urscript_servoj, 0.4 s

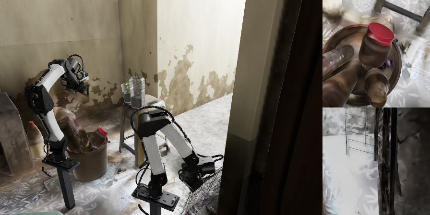R joints -59 78 23 -29 -22 -30, 147 -423 326, 38 11 -92, -41 -87 -27, 48. L joints 13 76 99 -83 6 11, 275 350 661, 51 2 -86, 2 -100 -1, 94. Camera -665 -637 1107, 84 39 -39, 42 -91 0
servoj([-1.0322, 1.3626, 0.4045, -0.5001, -0.3891, -0.5305]) # right
rq_move(124) # right
servoj([0.2345, 1.3254, 1.7278, -1.4468, 0.0975, 0.1911]) # left
rq_move(0) # left

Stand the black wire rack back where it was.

servoj([-0.9596, 1.5398, 0.3334, -0.1712, -0.3905, -0.4478]) # right
rq_move(126) # right
